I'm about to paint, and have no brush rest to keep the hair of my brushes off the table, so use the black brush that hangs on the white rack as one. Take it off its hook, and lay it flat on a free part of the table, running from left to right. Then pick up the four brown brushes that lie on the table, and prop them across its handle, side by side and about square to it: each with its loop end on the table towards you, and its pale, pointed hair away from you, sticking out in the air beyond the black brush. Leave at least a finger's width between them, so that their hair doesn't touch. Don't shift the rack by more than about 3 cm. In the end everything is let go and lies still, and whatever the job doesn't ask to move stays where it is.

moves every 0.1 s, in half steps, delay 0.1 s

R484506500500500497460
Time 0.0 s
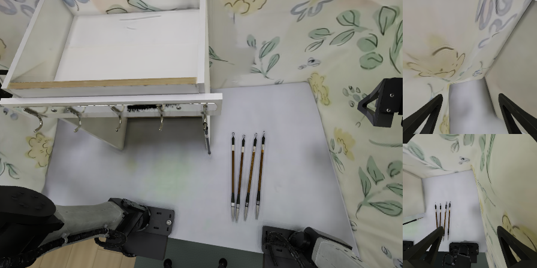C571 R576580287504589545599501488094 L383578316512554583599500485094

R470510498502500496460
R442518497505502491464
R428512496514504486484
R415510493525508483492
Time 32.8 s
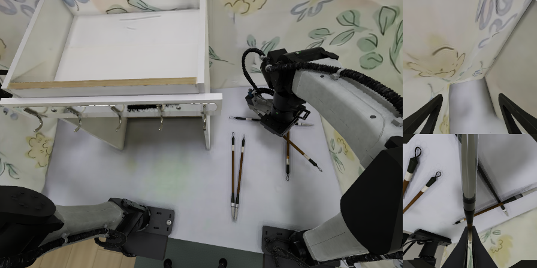C571 R548637298515598484580498560007 L383578316512554583599500485094

R507508515484612502494
R503516510482602504494
R499520508482594504494
R492530503484578502494
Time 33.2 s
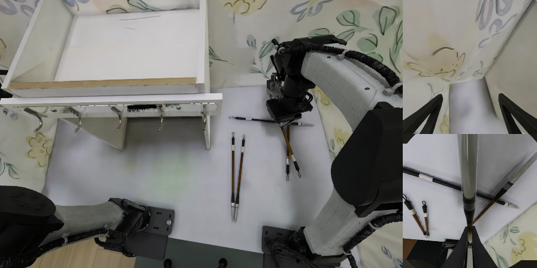C571 R551641304506597477598499520007 L383578316512554583599500485094

R490536500484564502494
R486536496488542504494
R486536498492526503494
R486532501498516504494
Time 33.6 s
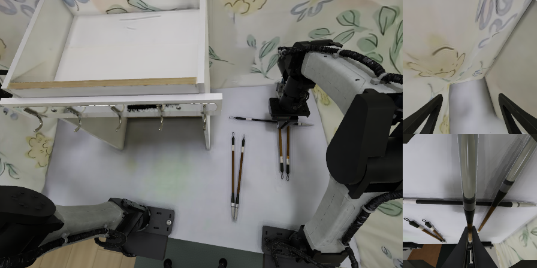C571 R552648305499596471600498492007 L383578316512554583599500485094

R486532496497510505494
R488532494495508504494
R488528494495508504494
R489518496495508504494
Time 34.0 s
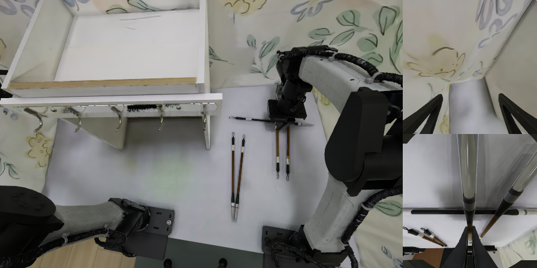C571 R552651305499596472599499490007 L383578316512554583599500485094

R488512494495506504494
R489506493494506505494
R488506491494506505494
R488504491494506505494
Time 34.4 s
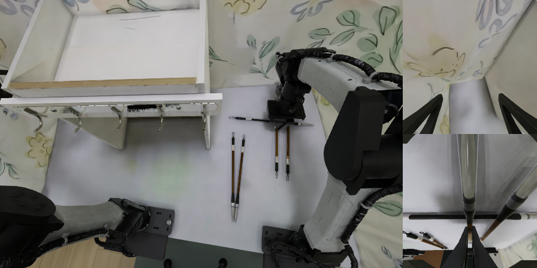C571 R552653305499596472599498490007 L383578316512554583599500485094

R488504491494506505494
R491504492495506504494
R492502493495504504494
R495500494
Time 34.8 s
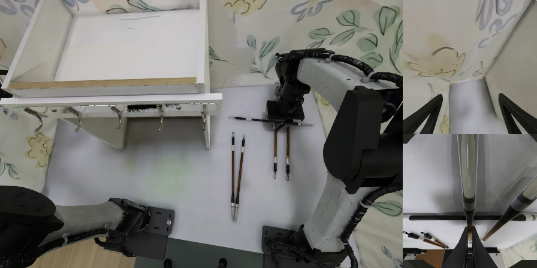C571 R551653305497596471599500487007 L383578316512554583599500485094

R496500495
R498500494
R498500494
R499500496
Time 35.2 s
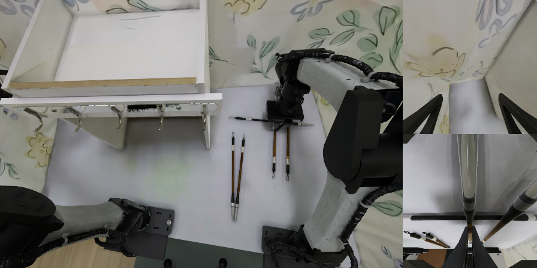C571 R551653305496596471599500487007 L383578316512554583599500485094

R499500496
R501500494
R501500494
R502500496
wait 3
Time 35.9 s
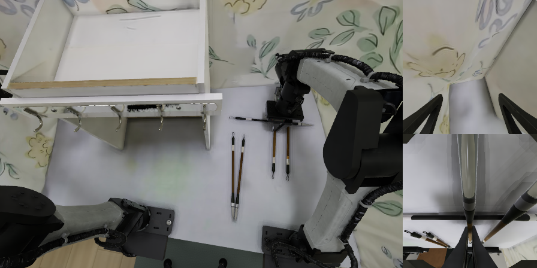C571 R550653305495595471599501486007 L383578316512554583599500485094

hold
hold
R502500499499500498514
R502500499499500498514
R500484500499500498511
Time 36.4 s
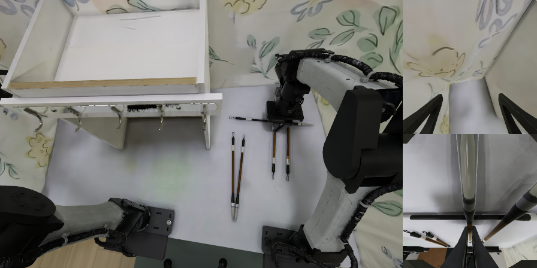C571 R550654303495595468599500486019 L383578316512554583599500485094

R501460507
R499434506507492499500
R498418504510484500500
R494416492513464500500
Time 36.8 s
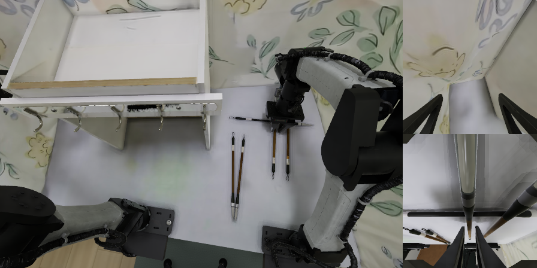C571 R550652303495594465599500487019 L383578316512554583599500485094

R490412487518446501500
R484416480524424501500
R481428466523406500500
R481446459522394498500
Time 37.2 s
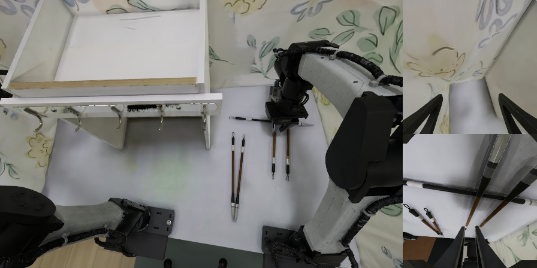C571 R548644299499594467599504511019 L383578316512554583599500485094

R484460467523390500500
R486468476528388500500
R482474486532388502500
R478478492534388504500
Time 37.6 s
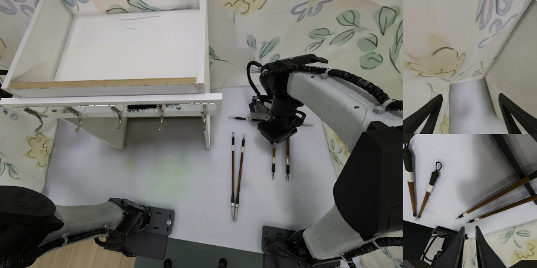C571 R544641285513595471577509564019 L383578316512554583599500485094

R475480497535388506500
R472484497535388506500
R469486496535388506500
R465486497534388504500
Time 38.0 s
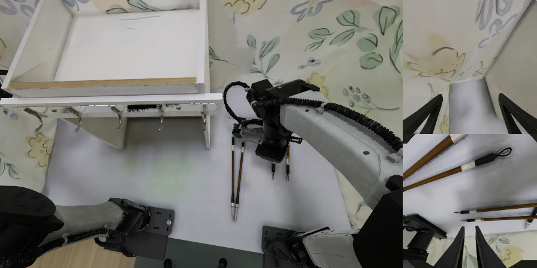C571 R541641276520597484532508594019 L383578316512554583599500485094

R462486500534388504500
R457488501532390502500
R453488499532390502500
R446488499531390501500
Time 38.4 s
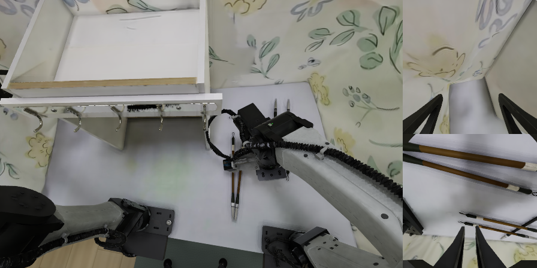C571 R537642269522598498485506599019 L383578316512554583599500485094

R443486499528392500500
R439486500527394499500
R436486497527394499500
R439484497527402499500
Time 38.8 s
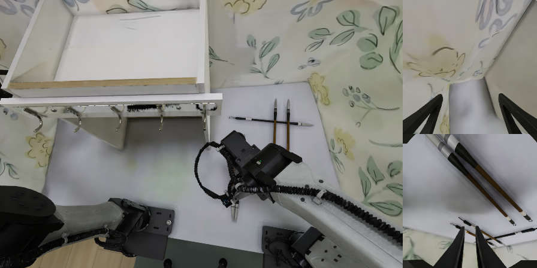C571 R531643263521597511435505576019 L383578316512554583599500485094

R440482499527408499500
R445482505527424502500
R451482508525434503500
R460482514523452507500
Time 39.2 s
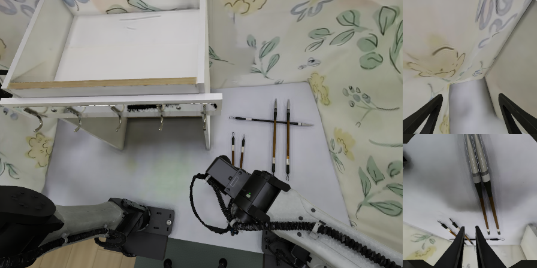C571 R525644257517596522407508536019 L383578316512554583599500485094

R462480517523464510500
R469480522523478513500
R472480522521486514500
R476480524521492514500
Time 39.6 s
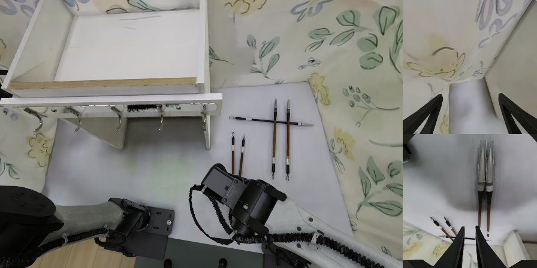C571 R523644256515596525403509524019 L383578316512554583599500485094

R477478523520494515500
R477478523520496515500
R477478523521496517500
R478482520518498514500
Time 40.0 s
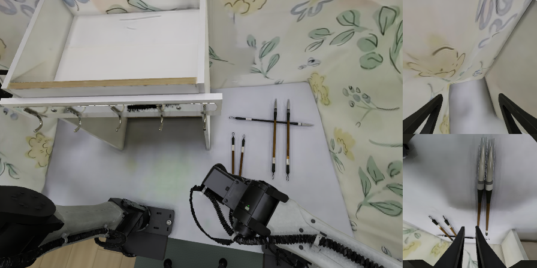C571 R522643258512595528403506522019 L383578316512554583599500485094

R484490515513498510500
R490496510507500505500
R497498505
R497498502
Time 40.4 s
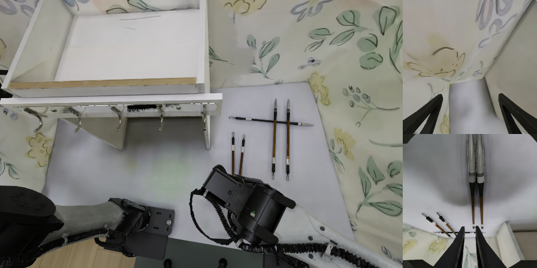C571 R520642259509594534402501521019 L383578316512554583599500485094

hold
hold
hold
R502518503
R502536506
